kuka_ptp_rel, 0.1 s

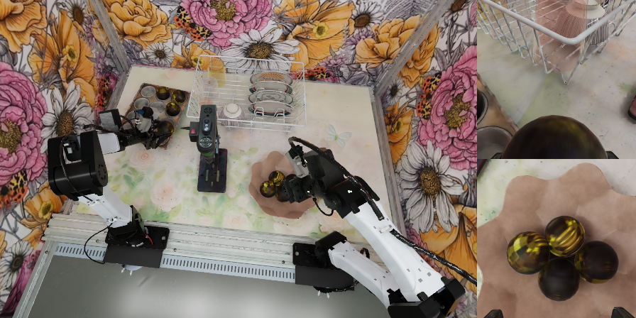R joints 34 50 47 -55 -2 2, 185 -175 165, 42 32 -85, 54 -84 -5, 69. L joints 20 97 41 7 60 42, 373 288 95, 60 -70 -38, -74 -67 4, 57. Camera -133 -23 895, 46 3 -89, 10 -99 2

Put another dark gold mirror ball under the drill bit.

R: PTP_REL {A1 -0.16, A2 -0.29, A3 -0.25, A4 -0.03, A5 0.27, A6 -0.43}
R: GRIP(70.5)
L: PTP_REL {A1 0.06, A2 0.20, A3 0.46, A4 -0.35, A5 -0.21, A6 0.10}
L: GRIP(55.1)
